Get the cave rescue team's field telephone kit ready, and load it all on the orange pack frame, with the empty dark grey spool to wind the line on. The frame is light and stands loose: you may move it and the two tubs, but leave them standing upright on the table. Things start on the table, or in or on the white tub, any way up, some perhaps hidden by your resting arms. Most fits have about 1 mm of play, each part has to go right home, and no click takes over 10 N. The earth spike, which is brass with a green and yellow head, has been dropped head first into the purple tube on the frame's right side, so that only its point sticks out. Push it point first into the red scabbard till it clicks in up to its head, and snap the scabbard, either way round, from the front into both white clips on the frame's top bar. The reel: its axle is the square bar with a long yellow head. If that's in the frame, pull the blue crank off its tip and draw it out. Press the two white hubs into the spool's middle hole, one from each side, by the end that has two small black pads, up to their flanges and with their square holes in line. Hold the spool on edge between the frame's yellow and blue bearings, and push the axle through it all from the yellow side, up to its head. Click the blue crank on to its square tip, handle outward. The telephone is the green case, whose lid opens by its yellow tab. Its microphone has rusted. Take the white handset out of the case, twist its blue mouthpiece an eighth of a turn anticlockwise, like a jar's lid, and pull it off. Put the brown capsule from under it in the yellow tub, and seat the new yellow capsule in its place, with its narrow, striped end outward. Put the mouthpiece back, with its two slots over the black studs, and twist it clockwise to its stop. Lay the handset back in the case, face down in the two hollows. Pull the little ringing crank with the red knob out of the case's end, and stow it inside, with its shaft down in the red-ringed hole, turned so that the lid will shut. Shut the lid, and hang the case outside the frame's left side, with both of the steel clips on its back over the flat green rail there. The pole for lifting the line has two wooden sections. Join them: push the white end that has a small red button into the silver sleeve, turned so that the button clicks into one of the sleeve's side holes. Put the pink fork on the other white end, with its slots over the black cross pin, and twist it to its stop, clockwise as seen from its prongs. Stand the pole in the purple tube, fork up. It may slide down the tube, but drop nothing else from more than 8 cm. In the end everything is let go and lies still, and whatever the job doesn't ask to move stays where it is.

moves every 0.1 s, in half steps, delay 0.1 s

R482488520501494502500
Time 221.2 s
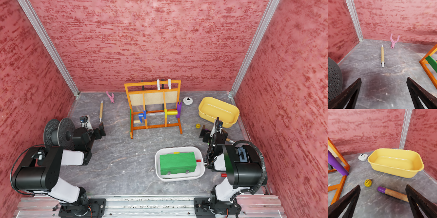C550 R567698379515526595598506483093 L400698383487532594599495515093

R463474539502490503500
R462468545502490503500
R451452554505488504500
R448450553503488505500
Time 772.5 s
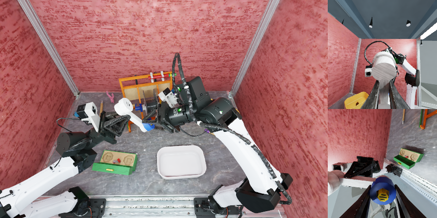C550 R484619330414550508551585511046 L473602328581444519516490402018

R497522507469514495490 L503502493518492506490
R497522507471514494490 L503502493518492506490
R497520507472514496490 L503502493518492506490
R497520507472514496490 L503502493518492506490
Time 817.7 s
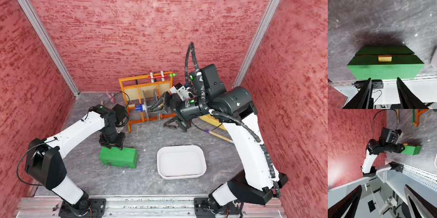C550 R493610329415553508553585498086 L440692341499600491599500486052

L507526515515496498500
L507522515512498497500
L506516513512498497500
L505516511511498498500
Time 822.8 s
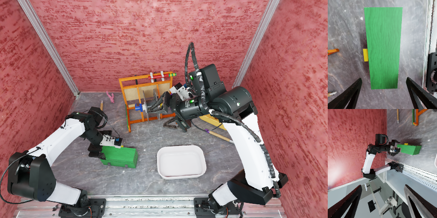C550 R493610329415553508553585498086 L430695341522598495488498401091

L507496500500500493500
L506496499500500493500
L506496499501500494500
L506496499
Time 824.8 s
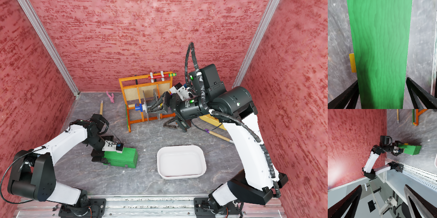C550 R493610329415553508553585498086 L431705340524597496488499401091

L509520506
L509522504
L511522503
L511520503
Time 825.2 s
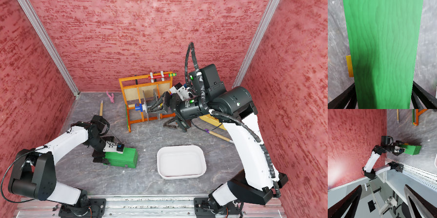C550 R493610329415553508553585498086 L431708340525597497488500401091

L509514504
L507510503
L506506501
L506506499
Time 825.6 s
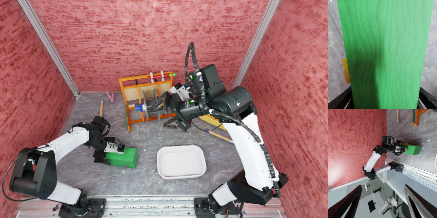C550 R493610329415553508553585498086 L431710341525597498488501401091

L506504499
L506504499
L506504499
L506504499
L506504499
L504504500
hold
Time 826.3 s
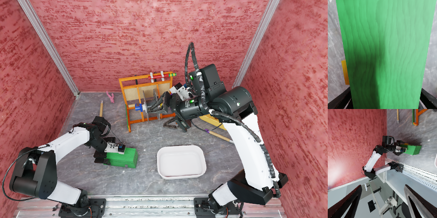C550 R493610329415553508553585498086 L432710341525597497488500401091

hold
hold
hold
L500500500500500500466
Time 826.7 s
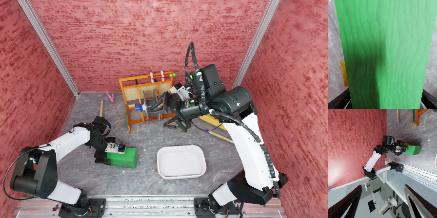C550 R493610329415553508553585498086 L432710341525597497488500401091

L500500500500500500466
L500498500500500500482
L500498500502500499488
L500498500502500499488
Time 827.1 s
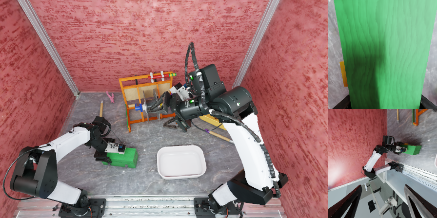C550 R493610329415553508553585498086 L432710341525597497488500401070

L500498500502500499488
L500500500
hold
L500488500
L500478500
L501468502
L501456502
L501446502
L502438508
L503436512509500499490
L504434510509500499490
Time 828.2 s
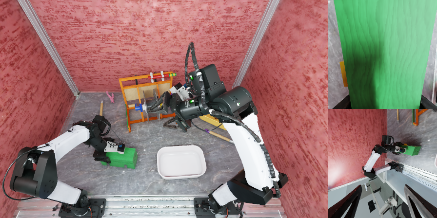C550 R493610329415553508553585498086 L432707340525597494489497401070

L502434508506500499490
L501434506506500499490
L501434506508500498490
L500434504508500498490
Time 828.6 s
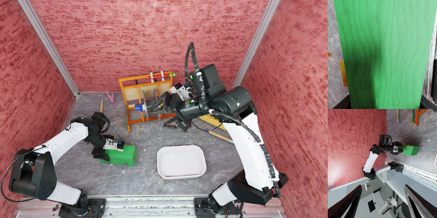C550 R493610329415553508553585498086 L432702340525597494489497401070

L500434504508500498490
L501434506508500498490
L501444506508500498490
L500456504508500498490
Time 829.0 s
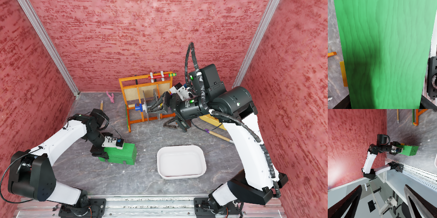C550 R493610329415553508553585498086 L432697340525597494489497401070

L499464503508500498490
L500466504508500498490
L501466506510500496490
L502466508511500498490
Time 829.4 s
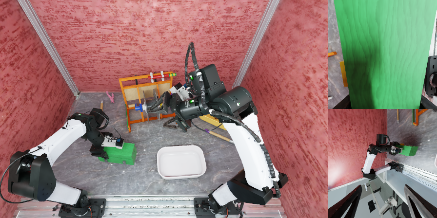C550 R493610329415553508553585498086 L432696340524597493489496401070

L502466508511500498490
L502466508511500498490
L501466509511502498490
L501466509510502496490
L502466508510502496490
L502466508510500496490
L501466509511500498490
L501466509511500498490
L492454517508478502490
L482442525504454507490
L472422538502420515490
L460414546500394519490
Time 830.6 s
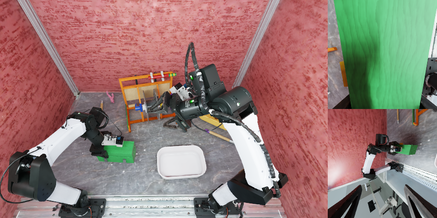C550 R493610329415553508553585498086 L431693341522597494500494400070

L455414556498374520490
L450424561496362521490
L458436580500358519490
L465442596506354517490
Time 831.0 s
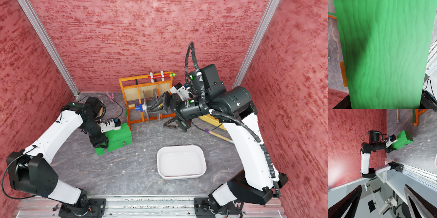C550 R493610329415553508553585498086 L427683349513599502554494416070

L483456625516358514490
L498468646522364510490
L513486656529374506490
L526494658534386502490
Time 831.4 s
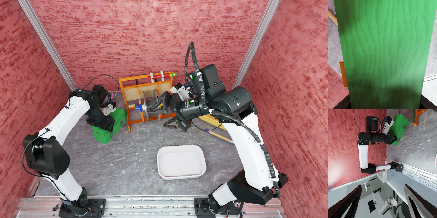C550 R493610329415553508553585498086 L426681367502600506594500467070

L526498634536406501490
L519494615536424501490
L506492583534446502490
L499492564531464505490
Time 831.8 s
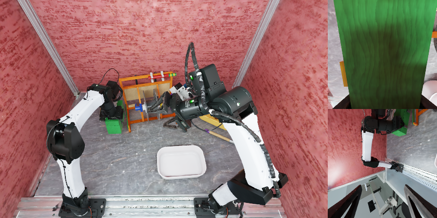C550 R493610329415553508553585498086 L433689383498599510600502509070

L496494551529478506490
L496506543526486508490
L491500536521492508490
L489484535521494508490
